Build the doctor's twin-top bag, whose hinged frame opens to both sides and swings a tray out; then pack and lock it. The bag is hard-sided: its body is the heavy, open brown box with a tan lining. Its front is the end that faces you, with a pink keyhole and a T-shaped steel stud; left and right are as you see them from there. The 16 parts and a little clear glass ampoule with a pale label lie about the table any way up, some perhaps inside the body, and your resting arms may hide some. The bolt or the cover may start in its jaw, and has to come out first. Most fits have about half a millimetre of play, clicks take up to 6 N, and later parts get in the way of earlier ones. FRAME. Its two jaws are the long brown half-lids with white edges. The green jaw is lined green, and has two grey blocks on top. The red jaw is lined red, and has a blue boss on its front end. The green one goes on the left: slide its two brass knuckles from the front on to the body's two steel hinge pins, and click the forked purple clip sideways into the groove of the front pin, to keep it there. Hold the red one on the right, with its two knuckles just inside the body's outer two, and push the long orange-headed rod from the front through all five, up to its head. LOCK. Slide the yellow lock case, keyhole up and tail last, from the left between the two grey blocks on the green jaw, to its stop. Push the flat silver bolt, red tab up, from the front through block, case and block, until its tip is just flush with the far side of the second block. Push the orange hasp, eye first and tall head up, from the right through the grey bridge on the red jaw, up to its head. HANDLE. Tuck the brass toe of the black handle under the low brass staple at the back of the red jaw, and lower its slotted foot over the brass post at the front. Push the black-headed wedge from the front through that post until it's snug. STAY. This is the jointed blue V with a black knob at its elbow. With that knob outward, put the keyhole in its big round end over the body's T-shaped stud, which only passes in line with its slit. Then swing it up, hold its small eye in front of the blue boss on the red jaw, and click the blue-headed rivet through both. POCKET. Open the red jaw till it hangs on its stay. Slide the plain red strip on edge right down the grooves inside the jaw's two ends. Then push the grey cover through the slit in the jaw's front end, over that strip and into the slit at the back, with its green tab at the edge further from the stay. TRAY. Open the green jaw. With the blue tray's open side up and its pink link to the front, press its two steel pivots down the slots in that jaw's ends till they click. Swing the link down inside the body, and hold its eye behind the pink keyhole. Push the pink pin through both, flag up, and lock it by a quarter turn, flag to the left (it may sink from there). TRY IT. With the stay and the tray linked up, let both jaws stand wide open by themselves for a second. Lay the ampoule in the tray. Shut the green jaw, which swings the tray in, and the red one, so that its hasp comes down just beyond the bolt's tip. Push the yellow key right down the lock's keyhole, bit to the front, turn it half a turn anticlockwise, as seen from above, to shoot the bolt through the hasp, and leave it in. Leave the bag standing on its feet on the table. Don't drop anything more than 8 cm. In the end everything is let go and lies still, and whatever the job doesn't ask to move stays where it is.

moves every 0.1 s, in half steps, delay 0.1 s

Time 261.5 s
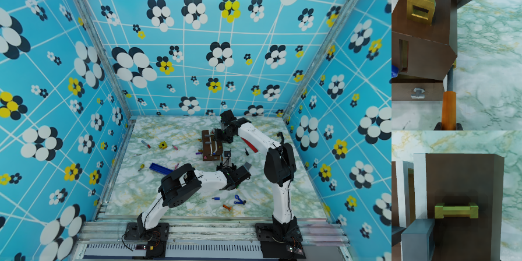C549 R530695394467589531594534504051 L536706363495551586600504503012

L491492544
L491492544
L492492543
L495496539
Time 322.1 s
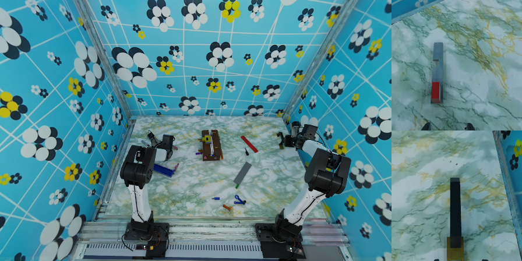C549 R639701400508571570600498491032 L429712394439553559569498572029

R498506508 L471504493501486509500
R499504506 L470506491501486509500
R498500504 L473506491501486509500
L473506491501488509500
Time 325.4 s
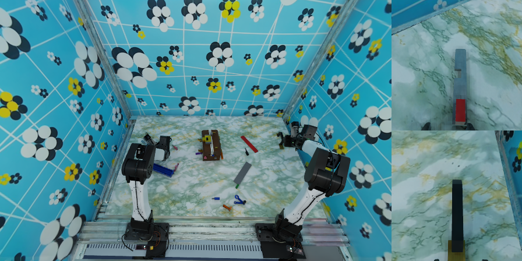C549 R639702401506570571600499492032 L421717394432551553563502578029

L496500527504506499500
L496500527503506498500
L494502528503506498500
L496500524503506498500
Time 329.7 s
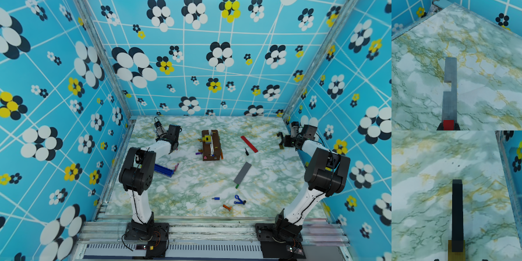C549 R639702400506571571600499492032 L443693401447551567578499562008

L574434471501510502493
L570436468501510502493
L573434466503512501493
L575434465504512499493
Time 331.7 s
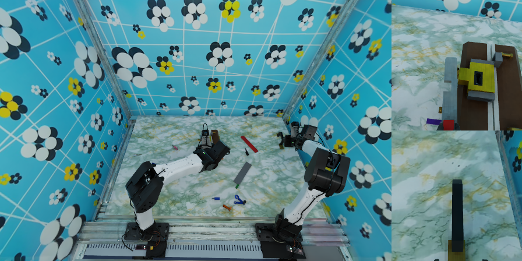C549 R639702400506570571600499492032 L509678372487552584599501515008

L535502434506512498493
L528500444506508498493
L519492456507504496493
L512494468508502495493
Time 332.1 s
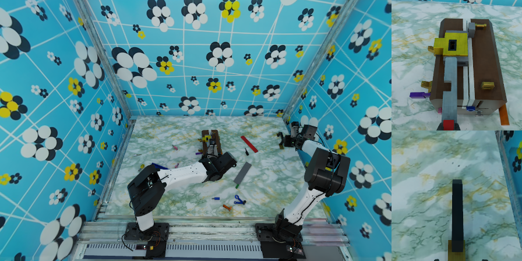C549 R639702400506570571600499492032 L516682362494553585600502505008

L505502475508502497493
L503506479508502497493
L505500482508502497493
L503494486508500497493
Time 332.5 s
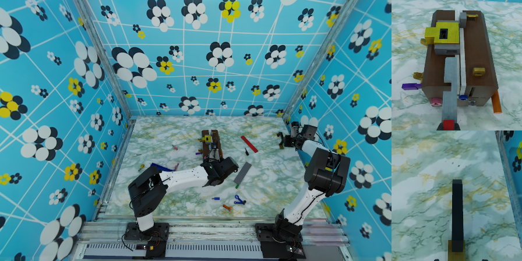C549 R639702400506570571600499492032 L518685359497553585600501503008

L498492494506498498493
L494496502504498499493
L492502505
L492506505
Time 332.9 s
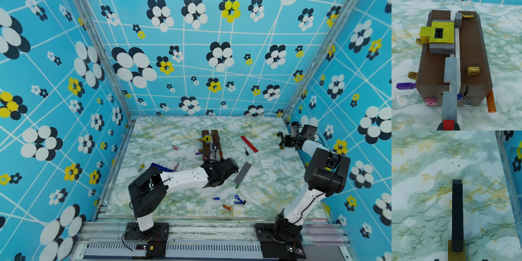C549 R639702400506570571600499492032 L520685359499551586600498502008

L489508505
L489508502
L490506499
L491508497
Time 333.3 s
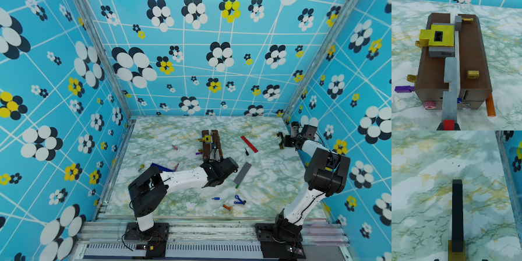C549 R639702400506570571600499492032 L520684360499550586600497502008

L491508497
L491508497501498504493
L491508497
L491508497501498504493
L491508497502498506493
L491508497502498506493
L491506497
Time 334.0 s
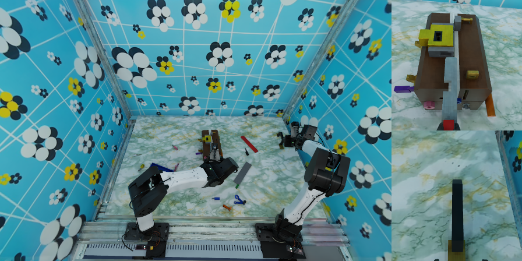C549 R639702400506570571600499492032 L520685360499550586600497502008

L491502497
L492502498
L492500498
L492500498
L492500498
L492500498
L492500498
L492500498
L492500498
L493500497
L493500497
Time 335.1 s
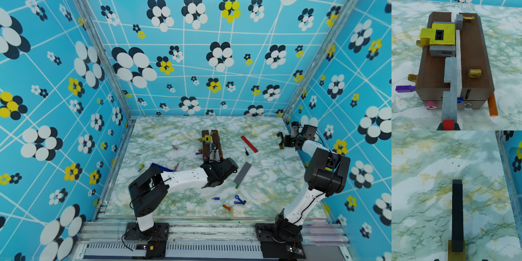C549 R639702400506570571600499492032 L519685360498550587600499503008

L496500498
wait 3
L498504504
L498508508
L499512513
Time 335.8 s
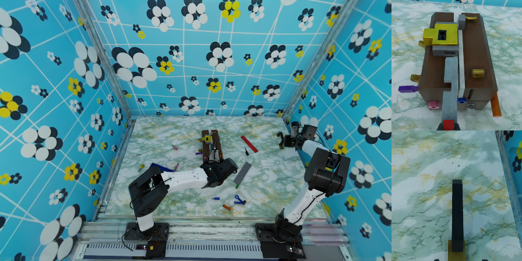C549 R639702400506570571600499492032 L518686360498550587600500503008

L498514516499498498493
L498514518
L499514517
L502512513
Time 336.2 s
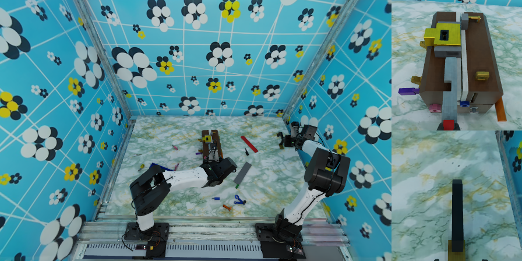C549 R639702400506570571600499492032 L518687362496549587600500504008

L503510508
L505508504
L505506504
L505506504
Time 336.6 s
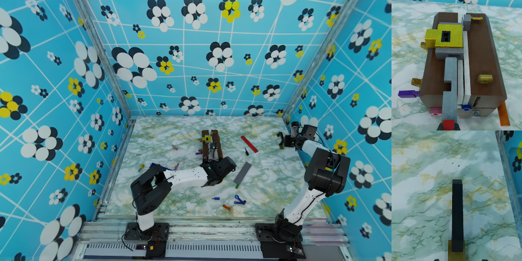C549 R639702400506570571600499492032 L517688363496549587600500505008

L504506502
L504506502
L506506501
L506506501
L504506502
L504506502
L506506501
L506506501
L504506502
L506506501
L504506502
L504506502
L504506502
L506506501
L506506501
L506506501
L506504501
L504504502
L503502501
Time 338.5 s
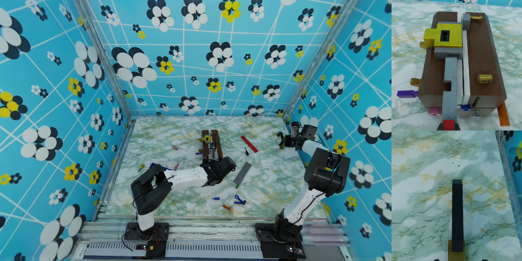C549 R639702400506570571600499492032 L517688364496549587600500504008

hold
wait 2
L503500505
L503500508
L503500508
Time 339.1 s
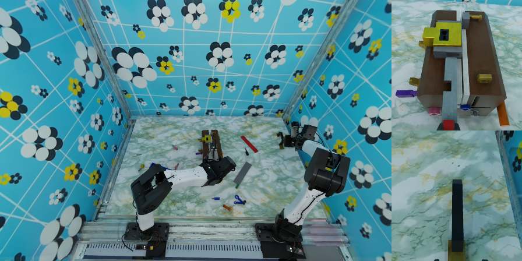C549 R639702400506570571600499492032 L517689364497550587600500504008

L503500505
L504498502
L504496502
L504498502
L504498502
L504496502
L504498502
L504498502
L504498502
L504498502
L504498502
L504496502
L504496502
L503494501
L503494501
L503494501
L501494502
L503494501
L503494501
L503494501
L501494502
L503494501
L503494501
L503494501
L501494502
L503494501
L503494501
L501494502
L503494501
L503494501
L501494502
L501494502
L503494501
L503494501
L503494501
L501496502
L503494501
L501496502
L501496502
L501496502
L501496502
L501496502
L501496502
L501496502
L501496502
hold
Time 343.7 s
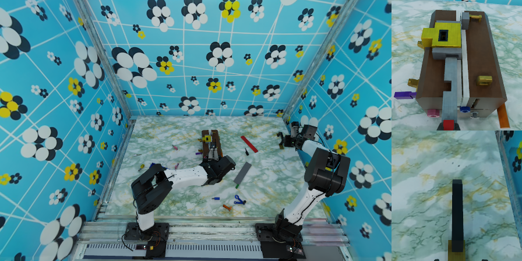C549 R639702400506570571600499492032 L518689365497550587600499504008

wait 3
L501498504
L501498509
L500500512
L502504513
L501502516
L502502518
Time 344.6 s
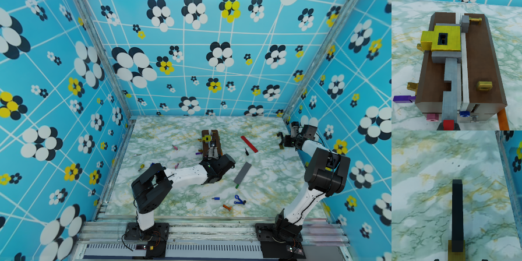C549 R639702400506570571600499492032 L518689366497550586600499504008

L501500516
L501500516
L501500516
L501500516
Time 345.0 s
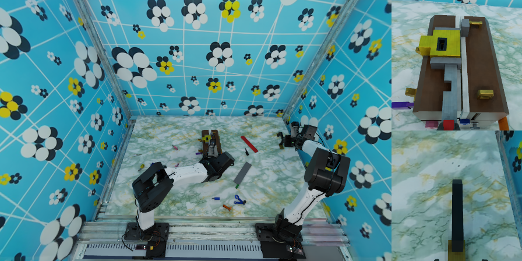C549 R639702400506570571600499492032 L518689369497551586600499504008

L501500516
L502500518
L501500516
L502500518
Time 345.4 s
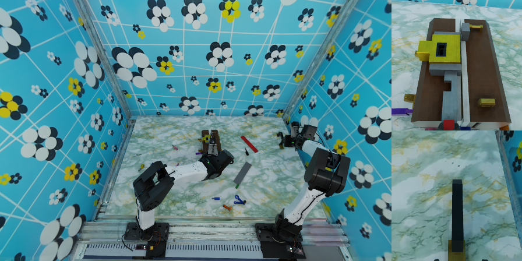C549 R639702400506570571600499492032 L518689371497551586600500504008

L502500518
L501500516
L502500518
L502500518
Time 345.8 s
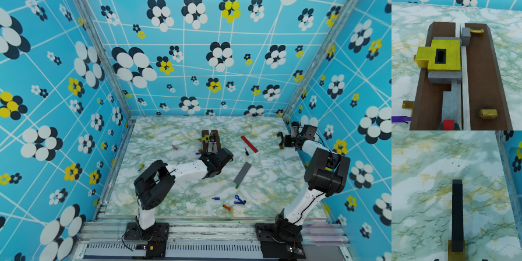C549 R639702400506570571600499492032 L517689373497551586600500504008

L501500516
L501500516
L502500518
L502500518
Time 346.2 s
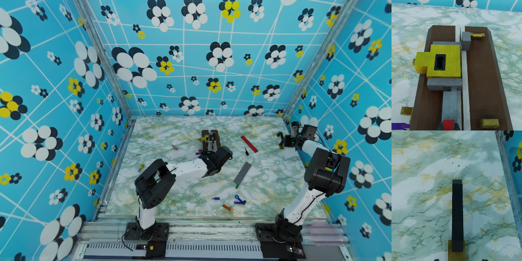C549 R639702400506570571600499492032 L517689376497551586600500504008

L502500518
L502500518
L503500515
L502500511
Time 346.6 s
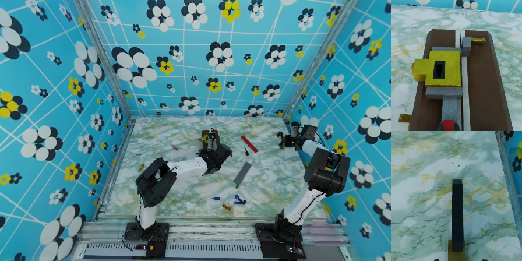C549 R639702400506570571600499492032 L517689378497551586600500504008

L503500505
L502500503
L502500503
L502500503
L502500503
L502500503
L502500503
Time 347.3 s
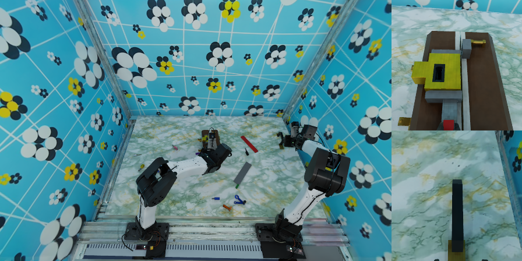C549 R639702400506570571600499492032 L517689379497551586600500504008

hold
hold
hold
hold
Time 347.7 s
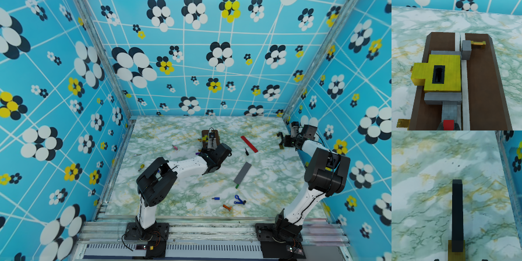C549 R639702400506570571600499492032 L517689379497550586600499504008

hold
L497494507503498498493
L494488513505496497493
L490482521507494496493
L487476528510492493493
L489478524508492495493
L490478521509492496493
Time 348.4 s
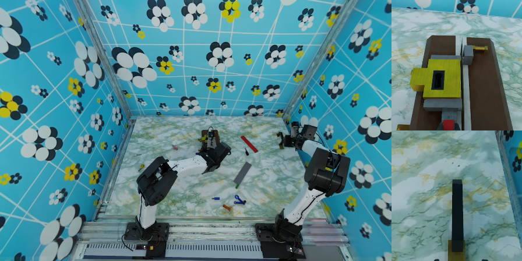C549 R639702400506570571600499492032 L517689381497550587600498505008

L494484513506496498493
L499486506
L500490500504498499493
L502490499
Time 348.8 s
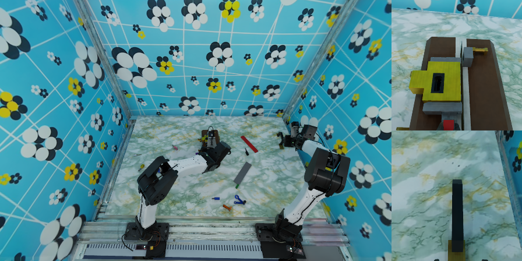C549 R639702400506570571600499492032 L517689382497550587600498505008

L504494495502500499493
L506498491500502500493
L507502488498504501493
L507502488
L503502491
L502500489
L501500490
L501500490
L502500492
L502500492
L501500490
L501500490
L501500490
L501500490
L502500492
L502500492
L502500492
L502500492
L502500492
L502500492
L502500492
L500500493
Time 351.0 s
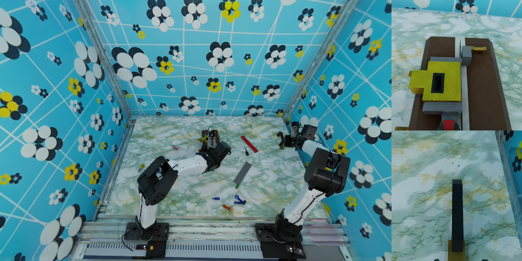C549 R639702400506570571600499492032 L517689381497550587600499504008

L500500493
L499500496
L499500496
L499500496
L499500496
L499500496
L503506491497502502493
L508512487495506503493
L507512488495506503493
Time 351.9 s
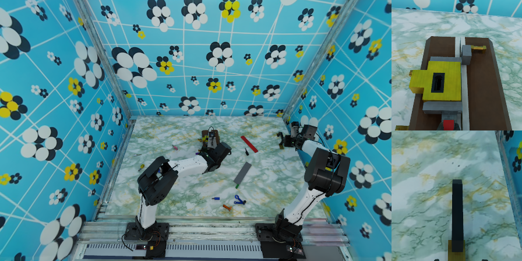C549 R639702400506570571600499492032 L517689381497550587600499504008

L507510486495506503493
L508510483494504502493
L504508488496502501493
L501504494497502499493
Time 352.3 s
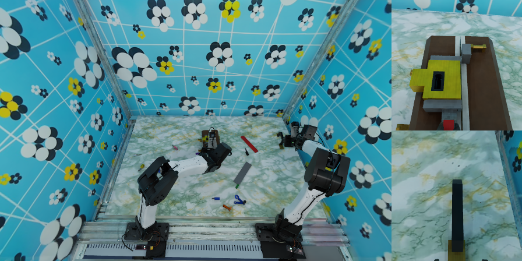C549 R639702400506570571600499492032 L517689380496549587600500504008

L497502499499500498493
L497500502
L497500502
L497500502
L497500502
L497500502
L497500502
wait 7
L498500501500500500514
L498500501500500500512
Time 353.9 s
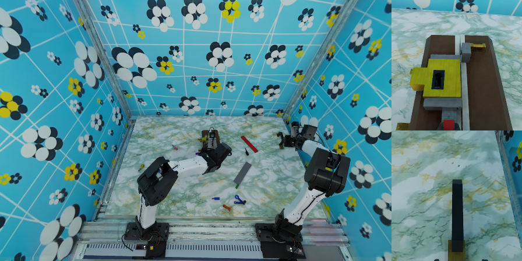C549 R639702400506570571600499492032 L517689380497550587600500503008

L498500501501500502510
L495498503
L493496504
L493496504
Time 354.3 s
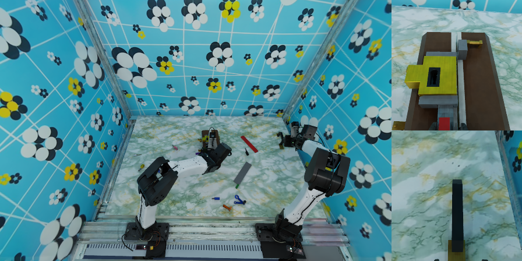C549 R639702400506570571600499492032 L518689380499551586600499502019

L493496504
L493496504
L495496503
L495496503
L495496503
L495496503
L495496503
L495496503
L495498503
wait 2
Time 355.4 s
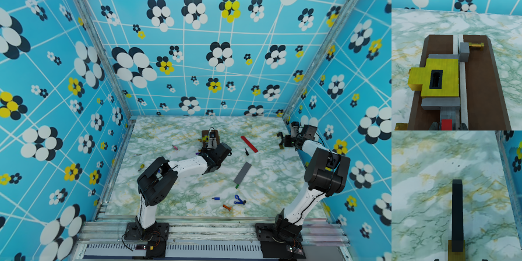C549 R639702400506570571600499492032 L518689380497550587600500503019

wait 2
R498506511
R495512522500498500500
R500520536
R501528549
R501530545
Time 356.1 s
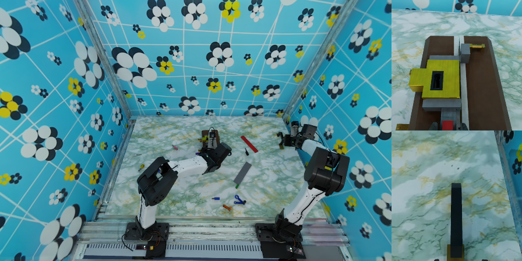C549 R639702403506570571600499493032 L517689380497549587600500503019

R499528539
R503522534
R503518534
R501520531
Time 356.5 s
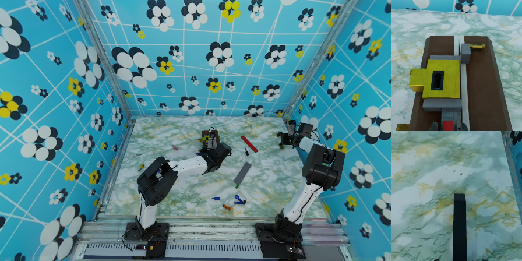C549 R639706407505571571600499493032 L517689380497550587600500503019

R500520526
R501520523
R504520524
R502520525
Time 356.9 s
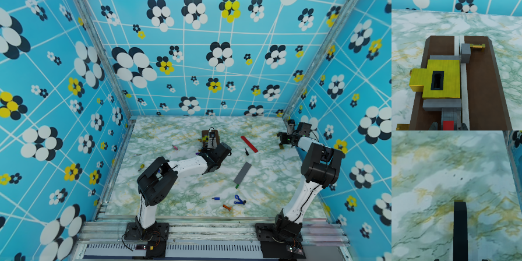C549 R640708410505571571600499493032 L517689380497550587600500503019

R502518521
R499516517
R499512513
R500510512
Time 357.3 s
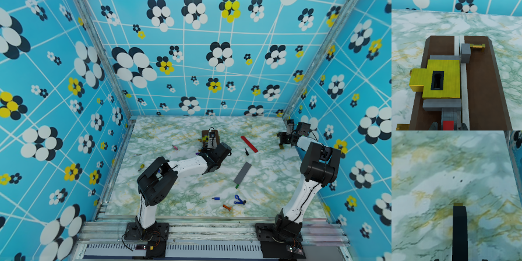C549 R640709411506571571600499493032 L517689380497550587600500503019

R500510512
R500510512
R500510512
R500510512
R500510512
R499510510
R499508506
R499504503
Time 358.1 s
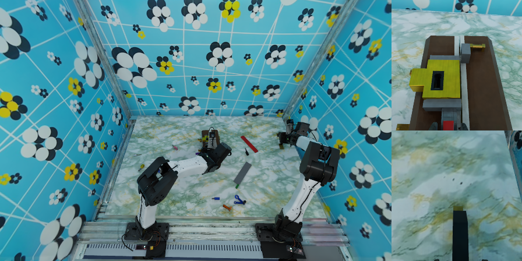C549 R640710413506571571600499493032 L517689380497550587600500503019

hold
hold
R501500502500500500468
R500500500500500500468
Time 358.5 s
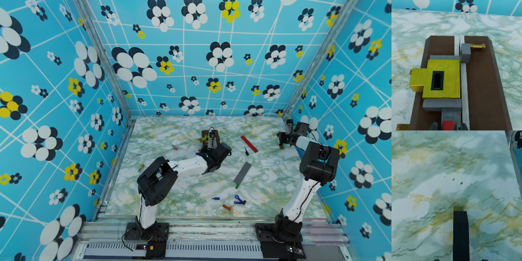C549 R640710413506571571600499493022 L517689380497550587600500503019

R500500500500500500488
R499502498500500500489
R499502498500500500489
R499502498500500500489
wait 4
R499490498 L502496489
R499480498 L503490479
R492460498500496500490 L504476469
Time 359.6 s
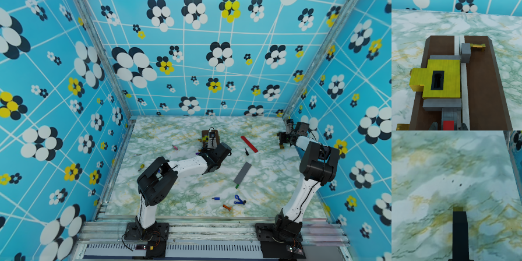C549 R640710413506570571600498493012 L517689380497550587600501503019

R487440499502492499490 L503458460
R454436506507468493490 L523442440501506497500
R419434512514444488490 L539438422499510496500
R387432514522422483490 L556460406498516497500
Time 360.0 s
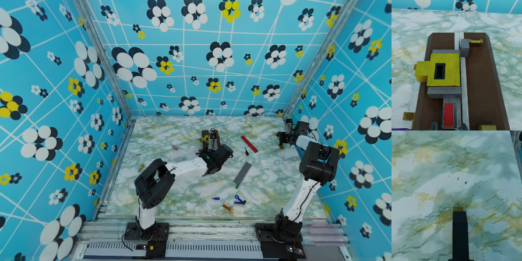C549 R637709413503571570600498498012 L518686375498550586600502502019

R369438512528408481490 L561482400496518498500
R363442499535402480490 L556498396496518498500
R361444493541400478490 L548506394496518498500
R365440483548402478490 L539512391498518497500
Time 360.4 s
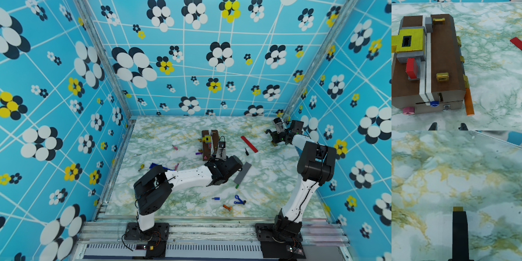C549 R620706415478566572592490537012 L529684359508552585600501490019

R365432481553402479490 L536514390498518497500
R367424472562404481490 L530516389498518497500
R370422466566406483490 L529516390498518497500
R374422454571408487490 L520520389501518497506
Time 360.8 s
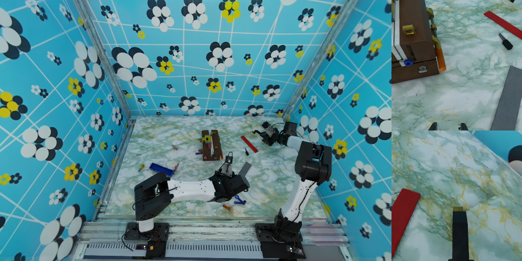C549 R599704412449553567562469572012 L536690339519554582597501476019

R378420449573410491490 L517520391501518497506
R383420438577412493490 L510522391499518496500
R387418430579414496490 L511520392500518493500
R403422429574424499490 L504522392500518493500
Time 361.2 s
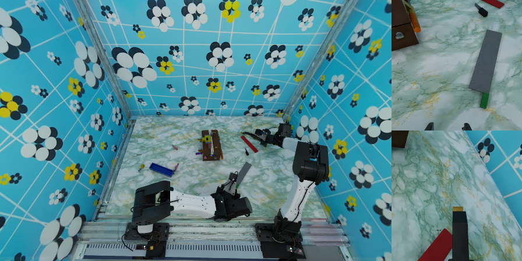C549 R582699406426538555529444578012 L538697321528556578593504464024

R419426431567434504490 L502526394500518493500
R441434439554448505490 L496528400499518491500
R454442444543458508490 L494530403499516491500
R465448451532468508490 L494528425500512493500
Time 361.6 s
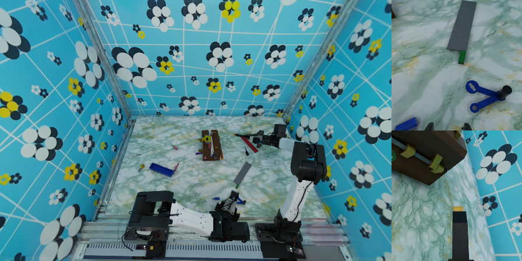C549 R573694401414527543510425566012 L537703306536556574589503454024

R473452455525474510490 L495524441500508493500
R479456461518480510490 L496526469501504494500
R481458464514484507490 L497530485
R485462469510486508490 L499524491
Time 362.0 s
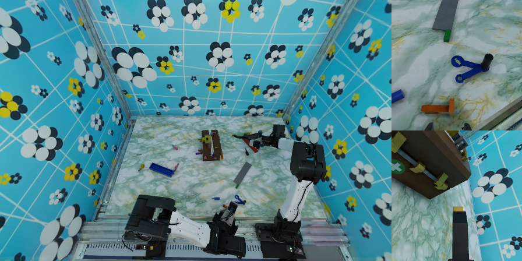C549 R570693398410522538504418557012 L537707298542556572586500449024

R487462473505488508490 L500514493
R491464475503490508490 L500506493
R493466478501492509490 L498506494
R493466478501492509490 L498506494
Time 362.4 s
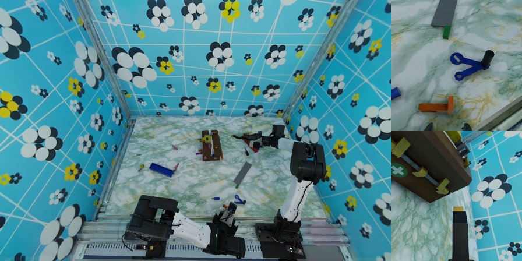C549 R569692397409521536503417555012 L537708298542555572586499449024

R492464481503494508490 L496508493
R492464481503494508490 L496508493
R492466481501494509490 L496508493
R494466480500494507490 L496508493
